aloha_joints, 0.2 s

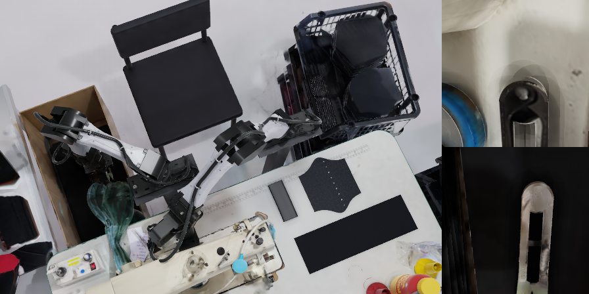R joints -134 162 59 14 4 45, -208 -410 189, -7 1 -100, 0 100 1, 48. L joints -68 130 95 -41 -21 26, 242 -210 490, 43 -7 -90, -90 0 -43, 22. Camera 449 -188 2189, -27 11 -96, 37 93 0
[-1.183, 2.261, 1.650, -0.715, -0.370, 0.456, 0.24, -2.347, 2.826, 1.033, 0.252, 0.074, 0.794, 0.53]

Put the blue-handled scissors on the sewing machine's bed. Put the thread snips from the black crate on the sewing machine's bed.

[-1.186, 2.248, 1.654, -0.733, -0.371, 0.453, 0.38, -2.371, 2.919, 1.090, 0.290, 0.073, 0.769, 0.57]
